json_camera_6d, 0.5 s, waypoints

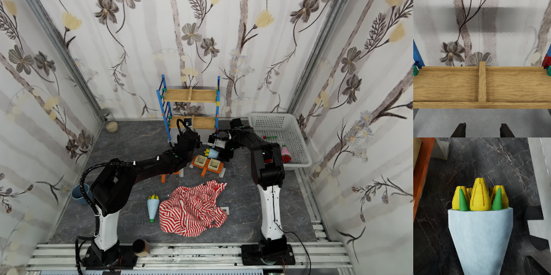R 66 87 1039, -54 45 71, 18 -77 62, 71. L -76 -29 939, 5 -57 82, 100 3 -3, 31. Camera 891, 0 -63 -77
{"right": {"position": [0.066, 0.087, 1.039], "rotation": [-0.823, -0.458, -0.335, 0.175, -0.767, 0.617], "gripper": 0.071}, "left": {"position": [-0.076, -0.029, 0.939], "rotation": [0.008, -0.820, -0.572, 0.999, 0.034, -0.034], "gripper": 0.031}}

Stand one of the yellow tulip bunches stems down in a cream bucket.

{"right": {"position": [0.067, 0.095, 1.048], "rotation": [-0.828, -0.463, -0.315, 0.188, -0.760, 0.622], "gripper": 0.071}, "left": {"position": [-0.076, -0.029, 0.939], "rotation": [0.008, -0.820, -0.572, 0.999, 0.034, -0.035], "gripper": 0.031}}
